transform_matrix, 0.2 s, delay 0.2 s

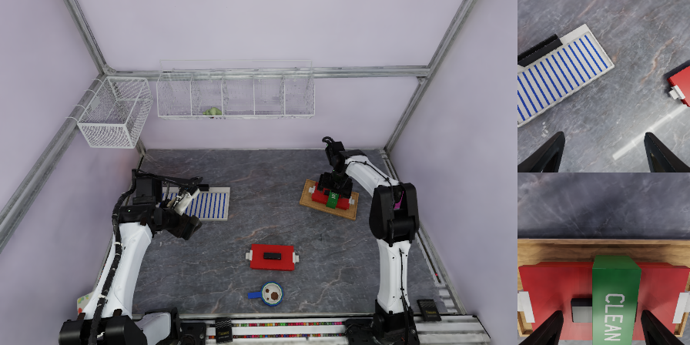R 469 -245 51, 17 -7 -98, -35 -94 0, 72. L 286 262 186, 47 -33 -82, -57 -82 0, 77. Camera -118 63 894, 64 -2 -77, -2 -100 1
right matrix: 0.922 -0.349 0.167 0.469 -0.342 -0.937 -0.066 -0.245 0.180 0.004 -0.984 0.051; gripper: 0.072
left matrix: 0.676 -0.571 0.467 0.286 -0.466 -0.821 -0.329 0.262 0.571 0.004 -0.821 0.186; gripper: 0.077

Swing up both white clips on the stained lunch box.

right matrix: 0.939 -0.275 0.205 0.425 -0.310 -0.938 0.159 -0.217 0.148 -0.213 -0.966 0.110; gripper: 0.033
left matrix: 0.922 -0.356 0.154 0.263 -0.183 -0.749 -0.637 0.190 0.342 0.559 -0.755 0.119; gripper: 0.032
